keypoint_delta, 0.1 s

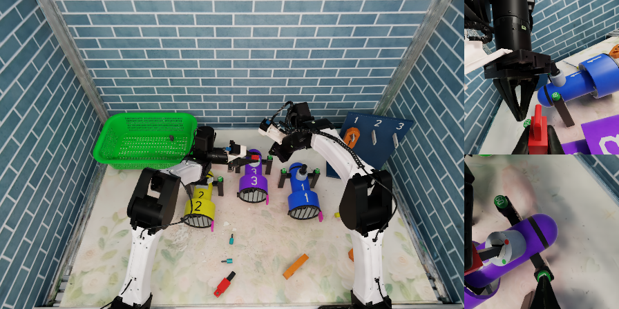R 140 753 614, -48 82 32, 55 0 83, 0. L 74 733 571, 100 8 -2, -6 43 -90, 13. Camera 886, 0 78 63, 100 0 0

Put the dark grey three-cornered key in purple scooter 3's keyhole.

R500500500 L500503502500496512499508488
